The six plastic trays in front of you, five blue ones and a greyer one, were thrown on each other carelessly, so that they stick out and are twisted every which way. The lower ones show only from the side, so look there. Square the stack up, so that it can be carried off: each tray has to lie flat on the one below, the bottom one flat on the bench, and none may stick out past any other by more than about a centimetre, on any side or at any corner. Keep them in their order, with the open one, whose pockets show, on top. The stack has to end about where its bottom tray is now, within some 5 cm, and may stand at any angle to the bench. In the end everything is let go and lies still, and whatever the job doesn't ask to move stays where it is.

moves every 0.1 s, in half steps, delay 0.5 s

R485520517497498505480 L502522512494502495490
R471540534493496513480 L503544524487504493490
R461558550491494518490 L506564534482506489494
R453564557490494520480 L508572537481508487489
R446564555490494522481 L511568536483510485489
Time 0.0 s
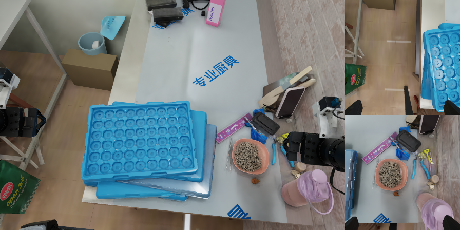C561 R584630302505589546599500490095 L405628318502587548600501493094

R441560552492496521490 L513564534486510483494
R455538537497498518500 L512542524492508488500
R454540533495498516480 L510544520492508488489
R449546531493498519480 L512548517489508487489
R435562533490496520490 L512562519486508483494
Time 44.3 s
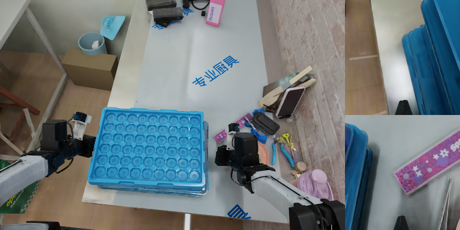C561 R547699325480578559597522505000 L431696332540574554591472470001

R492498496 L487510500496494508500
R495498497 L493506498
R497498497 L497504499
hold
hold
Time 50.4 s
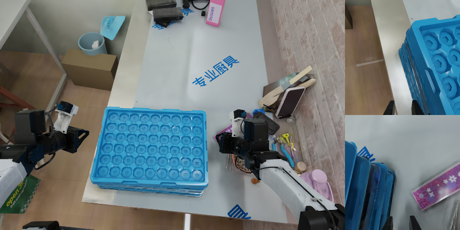C561 R545686333462573557591541508020 L427671327540573556590480462018

R522484529490502528500 L538482434499518517500
R521488521493502523500 L518484450499510517500
R519486519491502524500 L513490456501506516493
R517486520491502524500 L518496459502506518493
R518482530490502528500 L532496450503510518500
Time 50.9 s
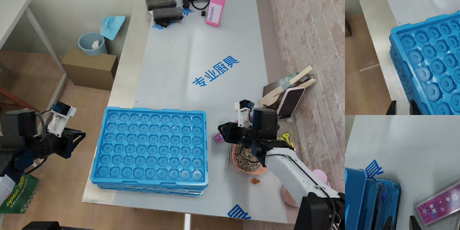C561 R547681341452567557584553508020 L435660319545571554585485449017

R519488519491502524500 L517500461501502516500
R516490518491502524500 L513506467501500516500
R512490519489500524500 L516514465502500518500
R513486529490500528500 L529514459503506518500
R517492520492502521500 L510512472503498516500
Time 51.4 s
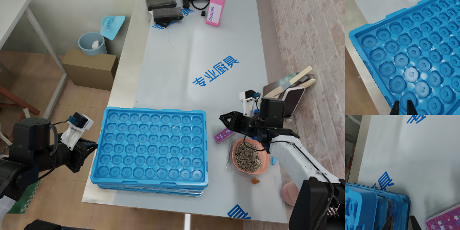C561 R547675349443559556575566508020 L448656308553570548574490433010

R514496517490502522500 L508516479505496515500
R509496520491500524500 L514520477507498517500
R506490534493500525500 L529520466509504516500
R510496524494500521500 L514514483511498513500
R505498523494500521500 L514514491512494513490
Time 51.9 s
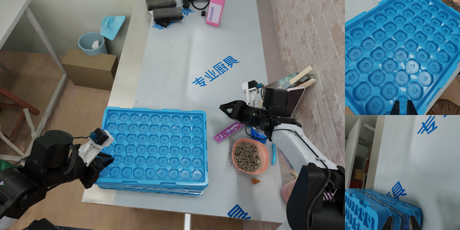C561 R546671355434552554565576507020 L460655298558571541563493423010

R500500525495498523500 L520516491512496513490
R494502533495498525500 L536520480512502513500
R498504526496498520500 L521518493512496511500
R493506525496498520500 L522520497514494510500
R486506528498496520500 L528520495516496510500
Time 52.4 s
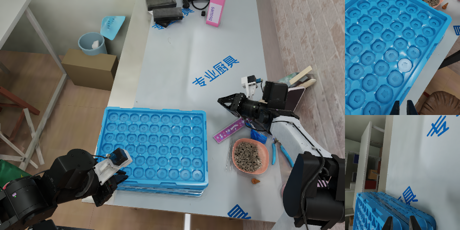C561 R544670360427545552555584504020 L469656288560572535554496416001

R479508532496494522500 L541526485518502511500
R484512524497496518500 L527522498516496510500
R486514523496496520500 L529524506518496509500
R484512524498496520500 L533528506519496507500
R480514531498494521500 L546536498521500508500
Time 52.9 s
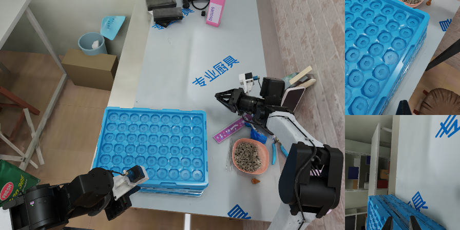C561 R541670367421536549543590502020 L480659278563573528541499409000

R486514523497494518500 L533528506519498507500
R488514521497494518500 L535534516520496504500
R487514519497494518500 L541540523520496504500
R483518524498494520500 L550552518523500505500
R487518519498496515500 L536544522521498506500
